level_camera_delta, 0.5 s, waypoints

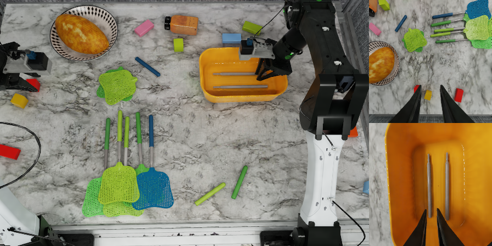R 230 793 457, -41 90 -16, 0 17 98, 17. L -347 667 360, 41 91 3, -5 6 -100, 33. Camera 850, 2 93 36, 100 -2 0

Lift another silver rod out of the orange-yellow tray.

R493487496500499507499 L500500500500500500501
